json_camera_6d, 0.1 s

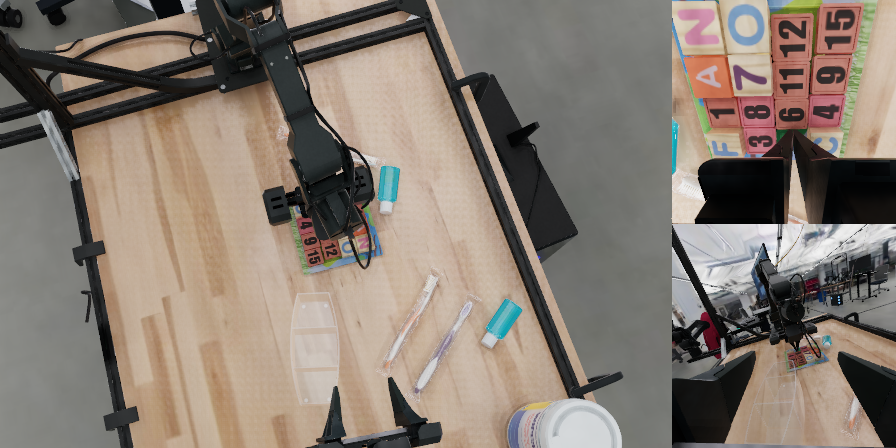R 40 237 943, -18 -94 30, 95 -8 31, 80. L -31 -31 1201, -2 27 96, -96 25 -8, 0. Camera 1156, 0 -30 -96
{"right": {"position": [0.040, 0.237, 0.943], "rotation": [0.270, -0.344, -0.899, 0.946, -0.080, 0.314], "gripper": 0.080}, "left": {"position": [-0.031, -0.031, 1.201], "rotation": [0.262, 0.931, -0.255, -0.965, 0.248, -0.085], "gripper": 0.000}}

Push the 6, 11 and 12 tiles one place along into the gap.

{"right": {"position": [0.040, 0.237, 0.943], "rotation": [0.269, -0.344, -0.900, 0.946, -0.080, 0.314], "gripper": 0.080}, "left": {"position": [-0.031, -0.028, 1.200], "rotation": [0.271, 0.929, -0.252, -0.962, 0.256, -0.092], "gripper": 0.000}}
